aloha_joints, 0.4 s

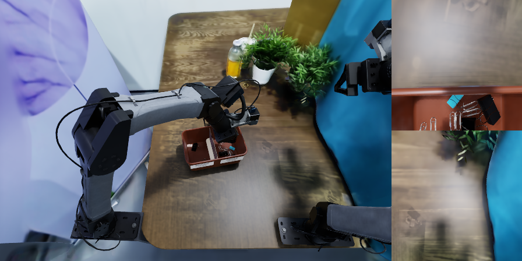R joints -13 77 98 -83 -6 -12, 277 -356 322, 49 0 -87, 0 -100 0, 90. L joints -50 118 92 -42 14 26, 278 -82 92, 5 -43 -90, -98 -19 3, 34. Camera -73 4 667, 55 5 -84, 3 -100 -4
[-0.868, 2.054, 1.606, -0.739, 0.241, 0.452, 0.37, -0.231, 1.337, 1.718, -1.448, -0.110, -0.207, 0.97]

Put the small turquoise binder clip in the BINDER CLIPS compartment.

[-0.896, 2.176, 1.652, -0.734, 0.188, 0.465, 0.36, -0.231, 1.337, 1.718, -1.448, -0.110, -0.207, 0.98]
